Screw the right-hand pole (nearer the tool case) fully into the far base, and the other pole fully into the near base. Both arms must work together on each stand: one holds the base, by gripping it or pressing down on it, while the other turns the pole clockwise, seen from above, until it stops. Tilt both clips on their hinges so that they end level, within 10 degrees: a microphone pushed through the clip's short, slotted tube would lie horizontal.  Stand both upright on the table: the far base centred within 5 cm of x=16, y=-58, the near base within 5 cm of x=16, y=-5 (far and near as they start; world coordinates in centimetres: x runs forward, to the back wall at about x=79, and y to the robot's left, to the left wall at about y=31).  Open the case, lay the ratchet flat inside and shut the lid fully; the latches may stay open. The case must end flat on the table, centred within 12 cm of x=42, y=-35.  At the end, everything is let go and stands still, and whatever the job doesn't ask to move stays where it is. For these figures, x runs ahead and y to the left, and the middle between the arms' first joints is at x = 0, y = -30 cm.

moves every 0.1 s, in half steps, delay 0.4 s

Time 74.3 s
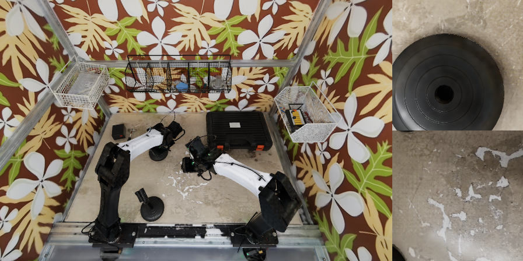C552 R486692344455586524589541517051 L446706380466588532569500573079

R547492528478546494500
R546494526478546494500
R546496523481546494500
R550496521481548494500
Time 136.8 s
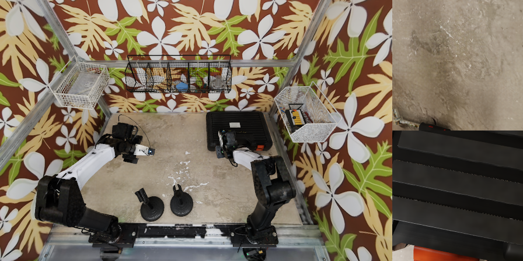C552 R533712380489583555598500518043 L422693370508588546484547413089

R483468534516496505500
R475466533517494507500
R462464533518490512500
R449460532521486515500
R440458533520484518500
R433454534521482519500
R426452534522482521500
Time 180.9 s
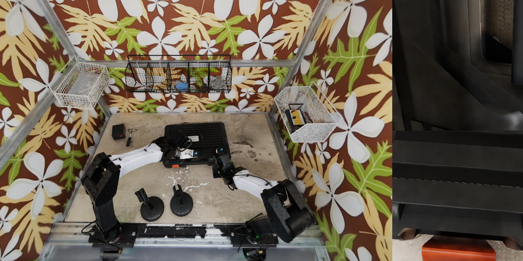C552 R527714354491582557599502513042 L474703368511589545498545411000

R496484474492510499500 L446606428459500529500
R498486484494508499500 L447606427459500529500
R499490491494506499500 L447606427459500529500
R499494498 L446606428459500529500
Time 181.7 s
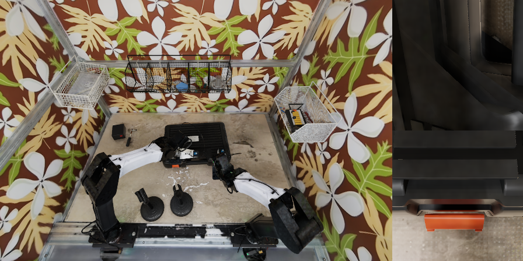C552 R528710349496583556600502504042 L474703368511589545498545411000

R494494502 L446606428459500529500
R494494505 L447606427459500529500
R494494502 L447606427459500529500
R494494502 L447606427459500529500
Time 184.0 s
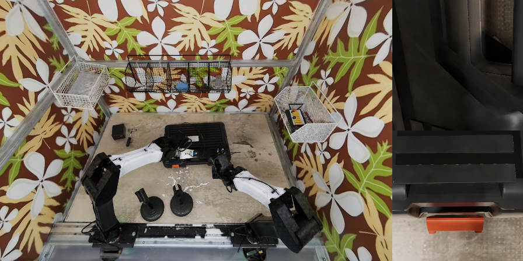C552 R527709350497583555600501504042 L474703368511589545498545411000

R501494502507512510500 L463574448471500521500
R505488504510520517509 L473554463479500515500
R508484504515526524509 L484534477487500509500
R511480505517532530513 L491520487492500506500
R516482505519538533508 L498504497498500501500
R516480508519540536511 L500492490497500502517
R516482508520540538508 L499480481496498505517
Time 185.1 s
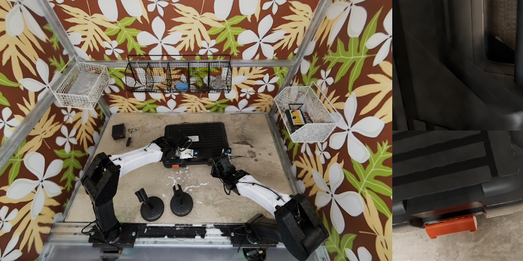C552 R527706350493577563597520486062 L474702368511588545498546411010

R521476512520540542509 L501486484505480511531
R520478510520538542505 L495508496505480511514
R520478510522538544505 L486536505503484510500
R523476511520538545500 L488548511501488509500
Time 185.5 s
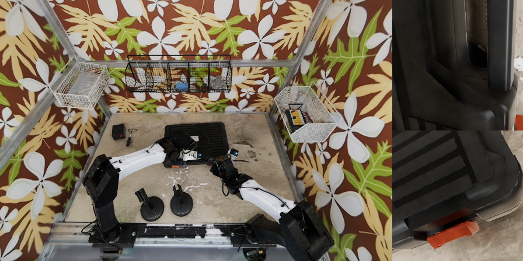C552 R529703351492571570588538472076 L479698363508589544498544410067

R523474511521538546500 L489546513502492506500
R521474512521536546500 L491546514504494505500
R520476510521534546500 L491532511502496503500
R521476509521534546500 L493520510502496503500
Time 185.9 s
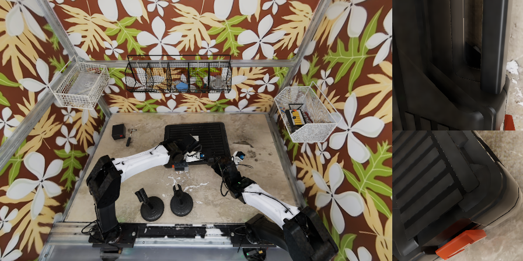C552 R530700352491564576574556462084 L480699361502589546502546411089

R521474509521534546500 L493512507
R521472509522532548500 L492510506
R523472511522532548500 L492510506
R523474508521532549500 L492510506
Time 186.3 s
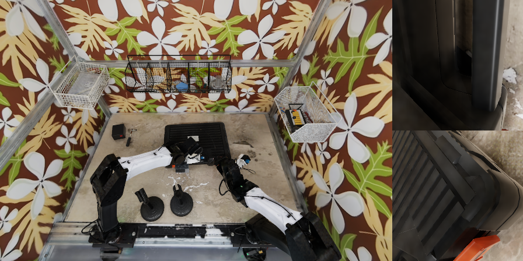C552 R531698353491557582554572456085 L480704362501589545502545411089

R521478509521528546500 L492510506
R520482510524526544500 L492510506
R519496513526522536500 L492510506
R518506514527518530500 L490510507
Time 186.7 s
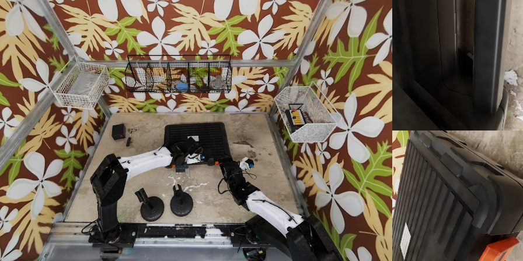C552 R533695354491549587531584456085 L480704362501589546502546411089

R516510515526512523500 L492510506
R513502515528510519500 L494506505
R509488516529506516500 L492504503
R507478513528506512500 L492504503
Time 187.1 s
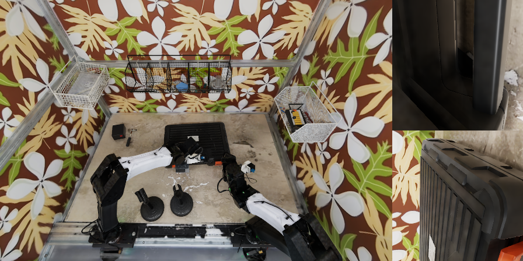C552 R534695355493541591511591460085 L480704362501589546502546411089

R508476511527504510500 L492504503
R509482509524504510500 L492504503
R511490505520504508500 L492504503
R512490503518504504500 L492504503
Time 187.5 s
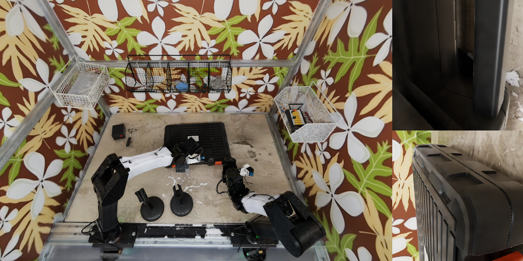C552 R535701357493536593505593464085 L480705362500589546502546411089

R513480501518504504500 L492504503
R514478499515504504500 L492504503
R515480497511504502500 L494504502
R515488494507504500500 L494504502
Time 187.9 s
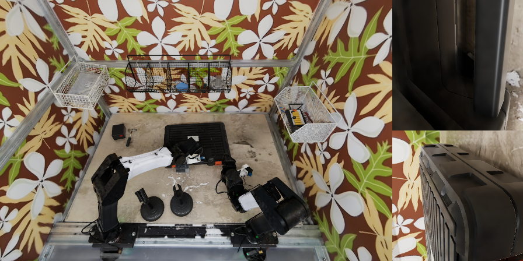C552 R534703358493530595503595470085 L480705362500589546502546411089

R514494492 L496504498
R514494492 L496504498
R514496492
R514496492
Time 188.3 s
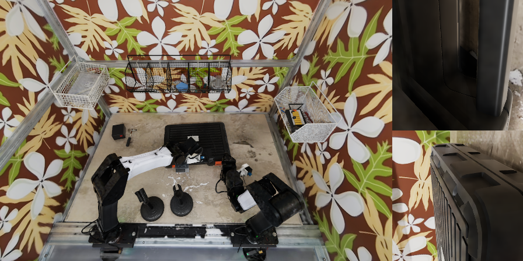C552 R534701360493525596500597475085 L479705363500589546503546411089

R514496492
R514496492
R514496492
R514496492
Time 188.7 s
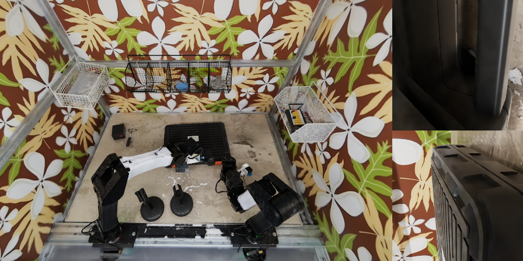C552 R534701360493525597500597475085 L479705362499589546503546411089

R514496492
R514496492
R510496493
R505494496
R502492499
R502494499
R502496499
R502496499
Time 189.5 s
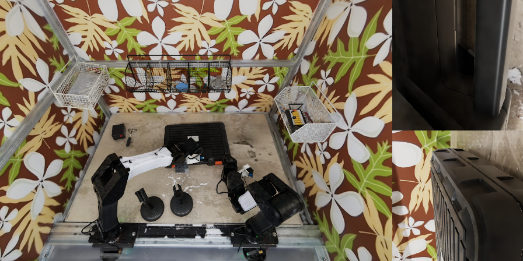C552 R535701359494525597500597475085 L479705362499589546503546411089

R502496499
R502496499
hold
hold
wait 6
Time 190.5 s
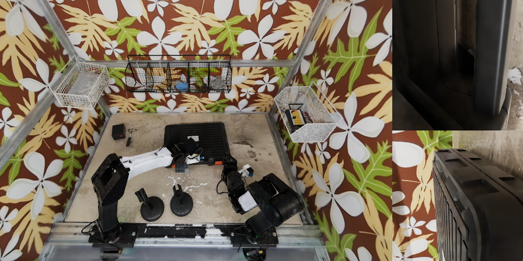C552 R535701359494524597501597476085 L479705362499589546503546411089

L500498507
L499498513
L501496522502500499500
L504496526
L508492531506502498500
L513486535510502497500
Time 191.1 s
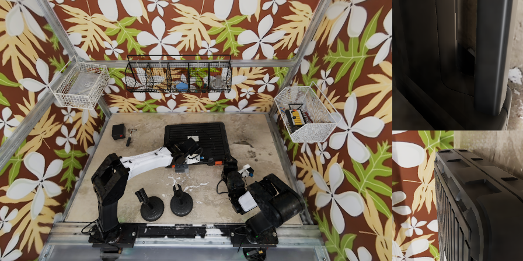C552 R536700359494524597500597476085 L479705363499589546503546411089

L513478538514500495500
L514474539516498495500
L513472542516498495500
L514468549520496493500
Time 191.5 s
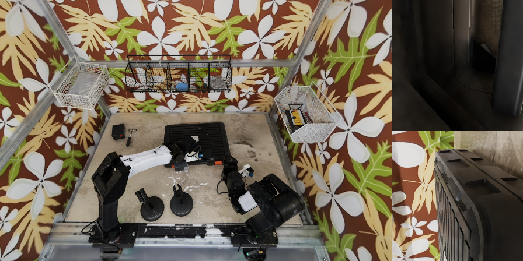C552 R536700359494524597500597476085 L477706366498588547505547412089

L515468548520496493500
L514468547518496494500
L515462551521496492500
L517454554524496492500
L519442558527496490500
L520430562529496489500
L520418562529494489500
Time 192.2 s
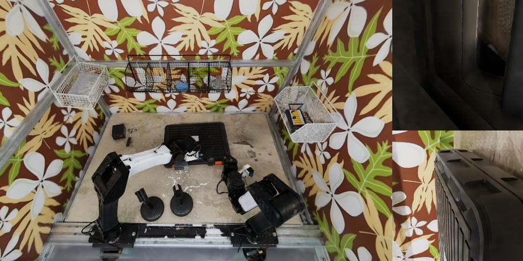C552 R536700359494524597500597476085 L477705366498588547505548412090

L518406563531494488500
L518398563531494488500
L517394564531494488500
L517394564531494488500
L517396564531494485500
L517406564531494485500
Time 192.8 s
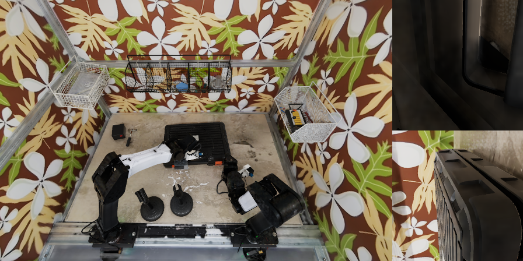C552 R536700359494524597500597476085 L477703366497588547504547412090

L516414563531494485500
L516420563533494484500
L517424562533494484500
L517424562533494484500
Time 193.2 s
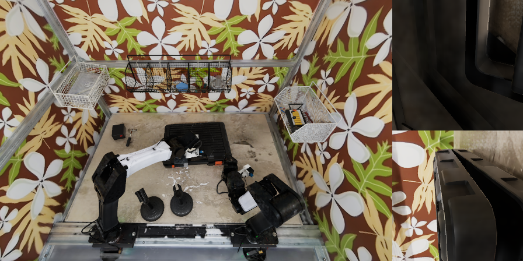C552 R536700359494524597500597476085 L477699367496588546504547412090

L517424562533494484500
L517424562533494484500
L517424562533494484500
L517424562533494484500
L517426562531494485500
L517426562533494484500
L516428560531494485500
L516430560533494484500
L516430560533494484500
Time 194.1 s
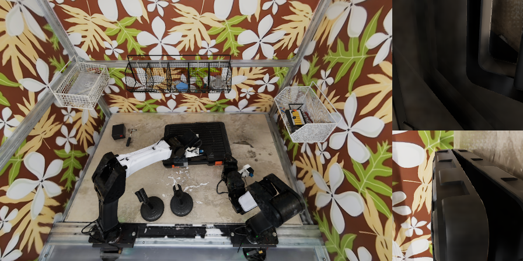C552 R536700359494524597500597476085 L477698367496588546504547412090

R500500510 L516430560533494484500
R498500518 L516430560531494485500
R498500531 L516430560531494485500
R490498541 L516430560533494484500
R486498542 L516432560533494484500
R485500538500494500500 L516432560531494485500
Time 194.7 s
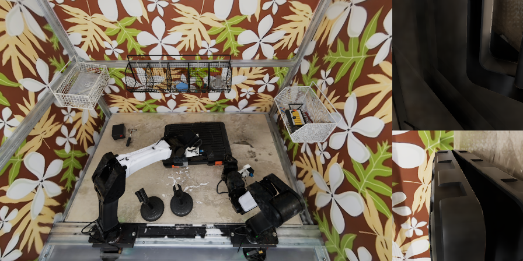C552 R536700359495524597500597476085 L477697367496588546503547412090

R486506525497492500500 L518432559531494485500
R488508514497494500500 L516432560533494484500
R487506512500494500500 L516432560533494484500
R486506515502494499500 L518432559533494484500
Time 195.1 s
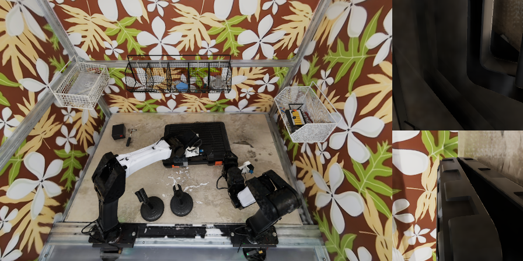C552 R537699364497522597500597478085 L477697367496588547503547412090

R486504515502494499460 L516432560531494485500
R488498514503494500460 L516432560531494485500
R488492511504494502460 L516432560531494485500
R488492511504496502460 L516432560531494485500
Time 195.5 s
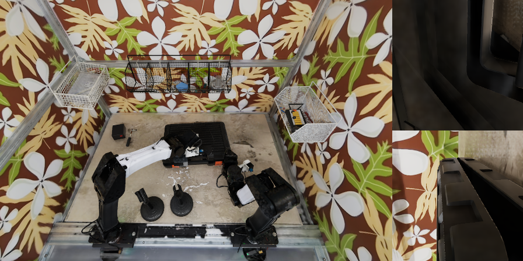C552 R537700366497523597500597477085 L477697367496588547503547412090

R488488511505496504461 L517434557530494483500
R488490511505496504462 L517434557530494483500
R488488511505496504462 L517434557530494483500
R488488511505496504490 L517434557530494483500
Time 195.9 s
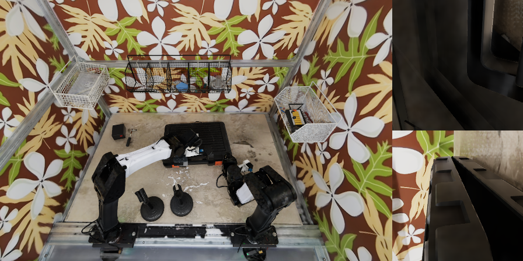C552 R537701366496524597501597476040 L477697367496588547503547412090

R488490511505496504490 L517434557530494483500
R488490511504496502490 L514446547527494486500
R488490511505496504490 L513456538522496489500
R488490511505496504490 L508472524514496492500
R488490511505496504490 L504488509508498494500
R488490511504496502490 L502498499503498498500
R488490511504496502490 L499508491500500500500
R488490511504496502490 L489500481
R488490511504496502490 L479492471
R488490511504496502490 L456484463
R490490510504496502490 L441476459
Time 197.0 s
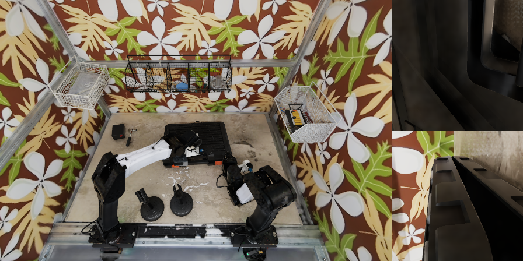C552 R537701366496524597501597476039 L477697368496588547503547412090

R490490510504496502490 L424474463
R490490510504496502490 L417480471
R490490510504498502490 L424490473493506500500
R490490510504498502490 L428498476493508500500
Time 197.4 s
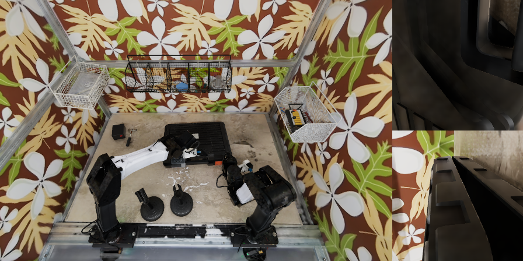C552 R537701366496524597501597476039 L473696365495588548504548413090

R490490510504496502490 L430502474492510499500
R488490511504496502490 L425504475492512499500
R488490511504496502490 L452504478492512499500
R489478513501496502490 L456502480492514499500
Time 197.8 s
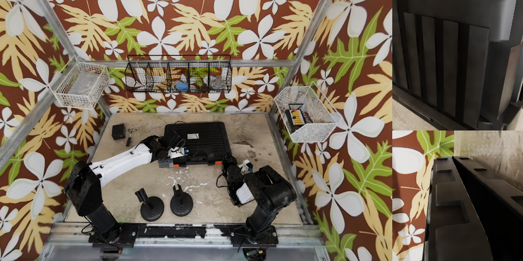C552 R537701366496524597501597476039 L458691364494586550508551414090

R489468515500496503490 L452504478492514499500
R490460520497496502490 L434508474490514497500
R490446524491496501490 L423504479492508496500
R489434530486498501490 L429504484493506493500
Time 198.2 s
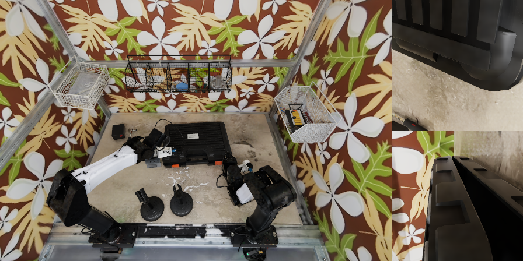C552 R537701366496524597501597476039 L444689363492586550509551414090

R488438528488498501490 L456508487491508491500
R487428534481496501490 L467514492492502486491
R488422538474496502490 L470516497493496483491
R488412545465496503490 L472518505495486476487
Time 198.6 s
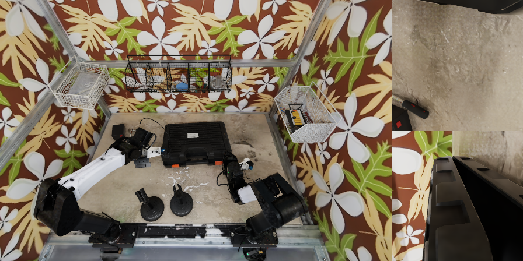C552 R537698367496529596502596471039 L431688363491586550510551415090

R487414544460496502490 L478518514496478471491
R486422542456496504490 L488522518498474467487
R486426542456496504490 L491526521499470464491
R484430546456496504490 L493530525497468462487
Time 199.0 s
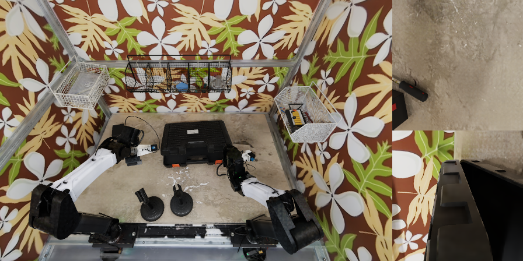C552 R537688372498539592503592461038 L420688364491586550518551416080

R485434548456496504490 L493528527497466462491
R486440552457496506490 L492526530499466461487
R486444552457496506490 L493518535501466460491
R487452551460498506490 L494512539504464460490
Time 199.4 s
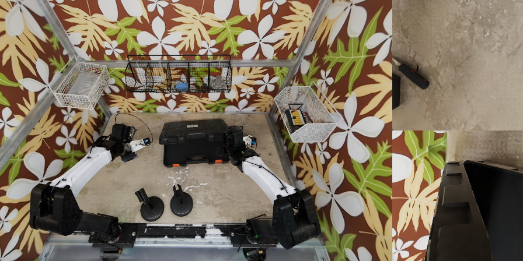C552 R536675380498558581504581442037 L413689369491586551538550422064

R488458548462498505490 L496508542506464461494
R488468538466498505490 L495510541506464461495
R489476530469500505490 L492512540505464459500
R490488510478500504490 L490512541505464459500
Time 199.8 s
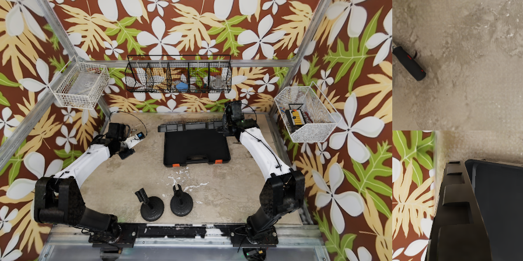C552 R535664391498574567505567426037 L407693373492586550560544433048

R490498497486500505490 L492512543505464459500
R491504487492500506490 L494512544506466461500
R492504486492500506490 L493512545506466461500
R492504486492500506490 L492512543506464461500
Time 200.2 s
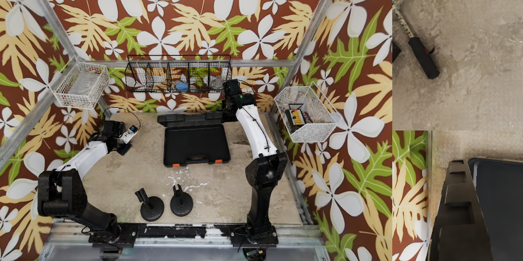C552 R535658400498584555506555416037 L401694379493585552579536451042

R492504486492500506490 L490512544508464460500
R492504486492502506490 L492514543506466461500
R492504486492502506490 L496516540507470463500
R492504486492500506490 L505514531505480469500
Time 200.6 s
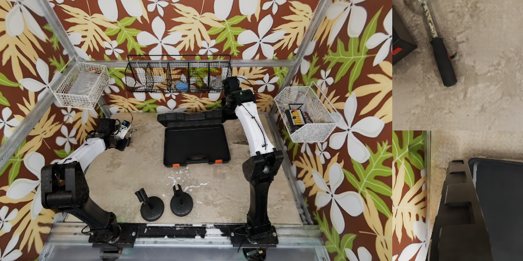C552 R535657401498585553506553416037 L395695385493584553592526471042

R492504486494500505490 L510518525504486475500
R492504486494500505490 L514518522504492478500
R492504486494502505490 L512520521503494480500
R492504486492502506490 L515518517503496483500
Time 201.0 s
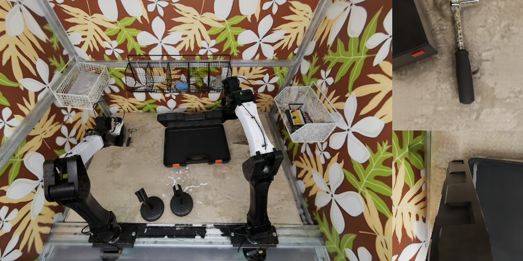C552 R535657401498585553506553416037 L389697390493583555599514491042

R492504486492500506490 L516518515502500486500
R492504486492500506490 L519522513501502487500
R492504486494500505490 L520528510499502488500
R492504486494502505490 L519530506498504487500
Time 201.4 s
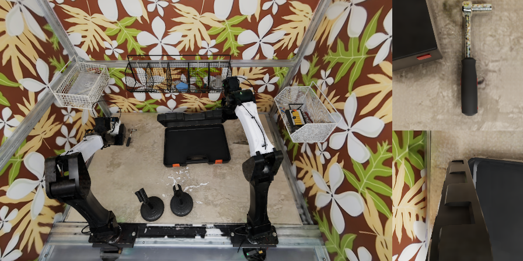C552 R535657401498585553506553416037 L388699392494582557600507500042

R492504486492502506490 L520526503497506490500
R492504486492500506490 L520522500497506490500
R492504486494500505490 L523522498496506491500
R492504486494500505490 L525522497496508491500
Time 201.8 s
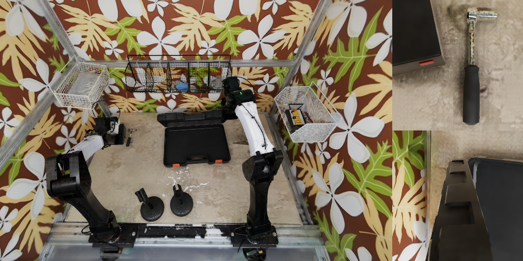C552 R535657401498585553506553415037 L387700394494581558600505503042

R492504486494502505490 L524524495494508492500
R492504486494502505490 L524524495494508492500
R492504486492502506490 L524524495494508492500
R491504484492500506490 L524524495494508492500
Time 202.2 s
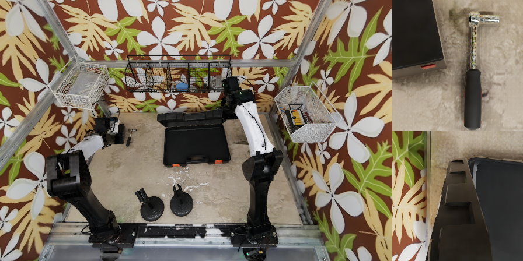C552 R535657401498585553506553415037 L387700395494581559600505504042

R491504484492500506490 L524524495494508492500
R492504486494500505490 L524524495494508492500
R492504486494500505490 L522522496494506492500
R492504486494502505490 L518516494495506494500
R492504486492502506490 L512510496496504495500
R492504486492502506490 L509506496
R491504484492500506490 L508506494
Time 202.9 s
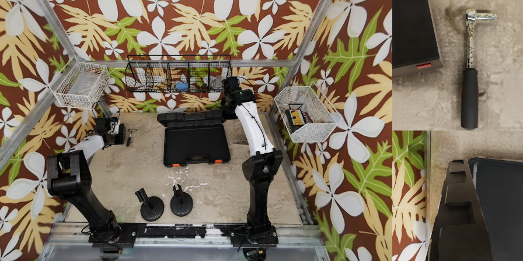C552 R535657401498585553506553415037 L388701395496581558600503503042

R491504484494500505490 L506506495
R494504485494500505490 L506506495
R494504485494500505490 L506506495
R494504485494502505490 L506506495
